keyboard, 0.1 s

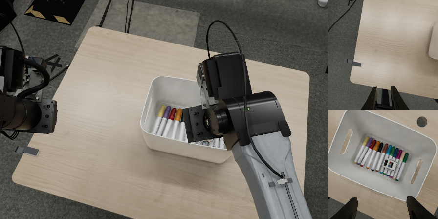R 94 570 263, -8 92 39, 98 0 19, 71. L -260 572 274, 2 93 38, 100 1 -8, 22. Camera 807, 0 89 46, 100 0 0

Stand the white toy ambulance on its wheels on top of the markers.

esc
